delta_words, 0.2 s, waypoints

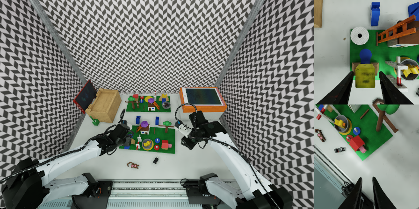R 146 642 253, -31 94 15, 71 12 70, 22. L -207 711 307, 6 86 50, 99 -1 -11, 54. Camera 795, -1 77 64, 100 1 0

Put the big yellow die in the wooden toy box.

R right 0 close 1 L down 4 tipnear 1 tipleft 1 open 1
